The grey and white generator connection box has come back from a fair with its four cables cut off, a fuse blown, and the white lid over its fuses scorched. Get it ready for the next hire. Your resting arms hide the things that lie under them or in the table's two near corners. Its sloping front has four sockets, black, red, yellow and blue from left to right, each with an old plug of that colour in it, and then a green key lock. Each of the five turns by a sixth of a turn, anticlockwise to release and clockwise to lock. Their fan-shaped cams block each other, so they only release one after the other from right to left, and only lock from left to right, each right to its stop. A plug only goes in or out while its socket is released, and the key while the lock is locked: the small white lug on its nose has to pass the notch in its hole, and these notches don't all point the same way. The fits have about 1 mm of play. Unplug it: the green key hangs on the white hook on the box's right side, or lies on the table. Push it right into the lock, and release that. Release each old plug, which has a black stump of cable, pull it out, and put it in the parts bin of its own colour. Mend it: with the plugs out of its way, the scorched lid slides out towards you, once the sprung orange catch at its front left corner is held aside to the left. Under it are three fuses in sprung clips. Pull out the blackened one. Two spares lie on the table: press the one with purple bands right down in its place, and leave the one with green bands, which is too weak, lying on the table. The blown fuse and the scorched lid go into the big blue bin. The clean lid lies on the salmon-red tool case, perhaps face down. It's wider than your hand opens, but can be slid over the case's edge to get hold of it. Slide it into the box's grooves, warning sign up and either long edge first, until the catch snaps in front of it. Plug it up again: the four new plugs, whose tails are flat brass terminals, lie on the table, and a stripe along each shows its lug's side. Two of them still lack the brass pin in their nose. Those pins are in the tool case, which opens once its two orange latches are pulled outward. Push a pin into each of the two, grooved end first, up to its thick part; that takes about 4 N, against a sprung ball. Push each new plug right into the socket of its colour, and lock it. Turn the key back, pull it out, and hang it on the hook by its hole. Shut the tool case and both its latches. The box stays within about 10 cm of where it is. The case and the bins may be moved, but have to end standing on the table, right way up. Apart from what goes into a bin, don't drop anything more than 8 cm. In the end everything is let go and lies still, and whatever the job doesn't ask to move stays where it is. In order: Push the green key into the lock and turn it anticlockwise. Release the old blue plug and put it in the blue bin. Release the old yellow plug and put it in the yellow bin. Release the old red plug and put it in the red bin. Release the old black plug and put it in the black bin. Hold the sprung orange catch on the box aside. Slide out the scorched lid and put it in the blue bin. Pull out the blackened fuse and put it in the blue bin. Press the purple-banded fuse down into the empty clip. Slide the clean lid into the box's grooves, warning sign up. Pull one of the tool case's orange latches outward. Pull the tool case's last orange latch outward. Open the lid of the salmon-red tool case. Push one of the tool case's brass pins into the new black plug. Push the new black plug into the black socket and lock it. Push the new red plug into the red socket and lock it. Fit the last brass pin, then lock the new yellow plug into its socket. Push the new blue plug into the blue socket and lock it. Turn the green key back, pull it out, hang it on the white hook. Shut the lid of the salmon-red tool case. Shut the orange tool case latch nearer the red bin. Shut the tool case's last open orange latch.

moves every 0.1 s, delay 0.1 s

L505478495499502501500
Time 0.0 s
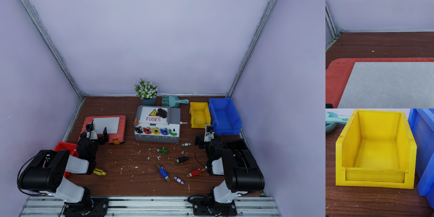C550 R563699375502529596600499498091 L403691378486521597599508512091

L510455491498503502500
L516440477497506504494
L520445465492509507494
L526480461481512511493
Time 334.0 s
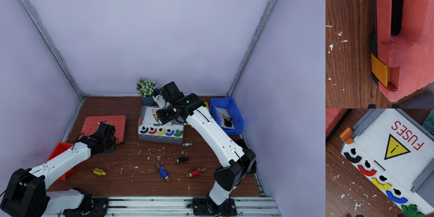C550 R499647367468582547583500556032 L429698358500586552497448586016

L501513504
L501513505
L501512504498498500500
L500512505
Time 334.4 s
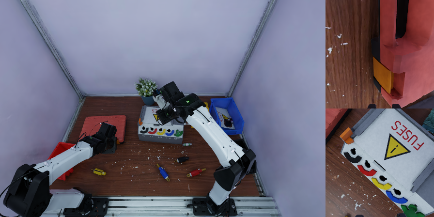C550 R499647367468582547583500556032 L429701359500586551498449586016

L500512505
L499509504
L499510504
L499510504
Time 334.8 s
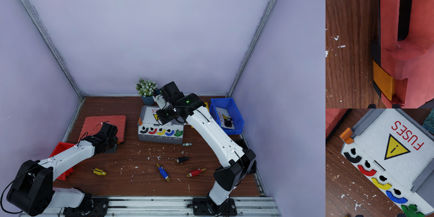C550 R499647367468582547583500556032 L429703360499586550497450586016

L500510503
L500511503
L500511504
L500511503
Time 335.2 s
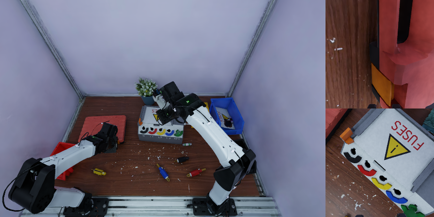C550 R499647367468582547583500556032 L429704362499586551496449586016

L500512503
L500512503
L500510503
L499511502
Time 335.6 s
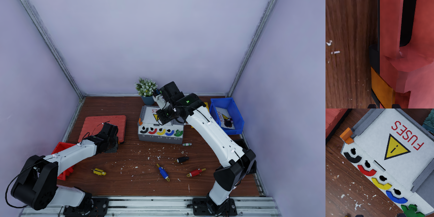C550 R499647367468582547583500556032 L429706363499586550496450586016

L500511501
L500512500
L500513500
L500500500500500500500
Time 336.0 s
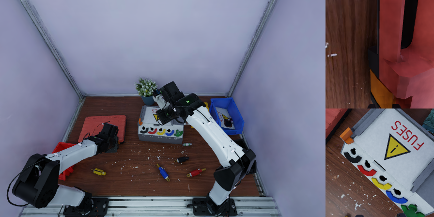C550 R499647367468582547583500556032 L429707363500586551496449586016

L500500500
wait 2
L499497499
L499494499497501501500
L498495501497501501500
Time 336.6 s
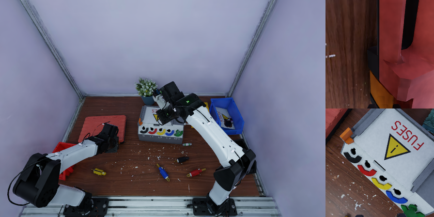C550 R499647367468582547583500556032 L429708364500586552496448586016

L499496504
L500497504
L501498503
L501502502
